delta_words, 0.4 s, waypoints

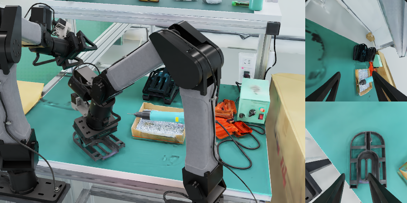R -170 607 835, -28 89 35, 77 -1 64, 55. L -215 460 1106, 66 44 61, 67 -71 -22, 76. Camera 664, 0 50 87, 100 0 0

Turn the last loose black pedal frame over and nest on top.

R left 5 down 32 near 4 tipaway 2 ccw 1 close 1 L up 1 tipaway 0 close 1
